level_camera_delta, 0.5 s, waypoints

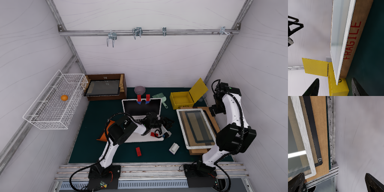R 521 667 424, 46 89 -1, 89 -46 0, 92. L 208 801 429, 97 20 14, -19 98 -10, 51. Camera 890, 0 75 66, 100 0 0

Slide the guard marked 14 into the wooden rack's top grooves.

R500500500500499500499 L542520490509513490501
